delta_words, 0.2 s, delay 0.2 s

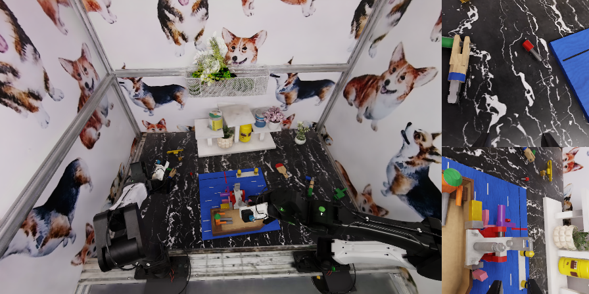R 103 651 315, -62 57 55, -6 -73 68, 18. L -249 769 462, 37 74 57, 93 -24 -29, 40. Camera 863, -1 75 66, 100 2 0

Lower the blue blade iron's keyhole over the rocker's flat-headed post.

R right 15 down 11 near 3 tipaway 18 cw 10 tipright 3 L left 64 down 7 away 14 tipnear 8 ccw 21 tipleft 5 open 1
